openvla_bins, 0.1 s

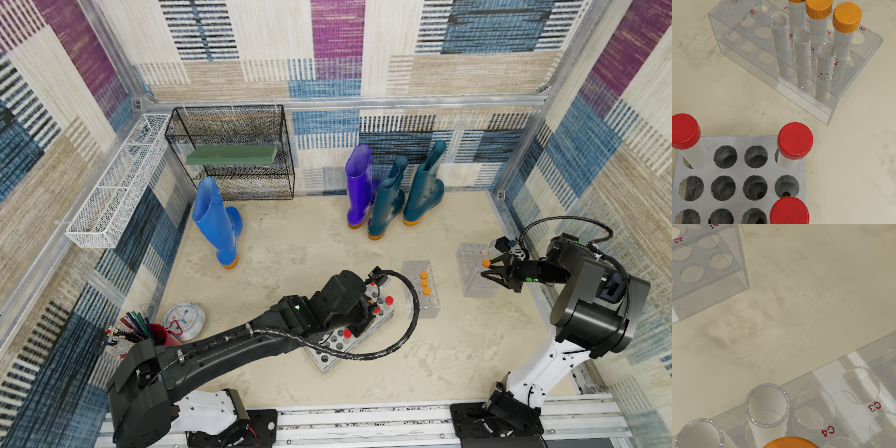R 427 129 905, -67 7 74, 51 -68 53, 30. L 81 188 749, 60 5 80, 61 61 -50, 20. Camera 887, -1 -63 -78

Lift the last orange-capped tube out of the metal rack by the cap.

129 123 118 128 127 128 86 127 122 122 126 128 128 46
